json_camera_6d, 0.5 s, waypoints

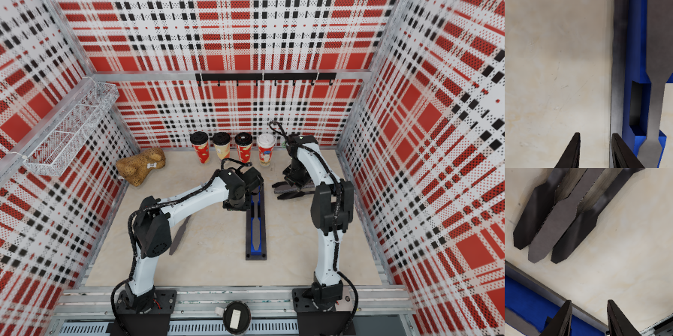R 183 80 908, 7 65 75, 72 48 -49, 34. L -58 152 868, -3 40 92, 100 4 1, 29. Camera 883, -1 -64 -76
{"right": {"position": [0.183, 0.080, 0.908], "rotation": [0.685, -0.582, 0.439, 0.725, 0.483, -0.492], "gripper": 0.034}, "left": {"position": [-0.058, 0.152, 0.868], "rotation": [0.034, -0.918, 0.396, 0.999, 0.041, 0.011], "gripper": 0.029}}

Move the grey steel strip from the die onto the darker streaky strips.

{"right": {"position": [0.035, 0.136, 0.863], "rotation": [0.081, -0.756, 0.650, 0.997, 0.052, -0.063], "gripper": 0.035}, "left": {"position": [-0.219, 0.165, 0.877], "rotation": [0.229, -0.899, 0.375, 0.971, 0.183, -0.153], "gripper": 0.028}}
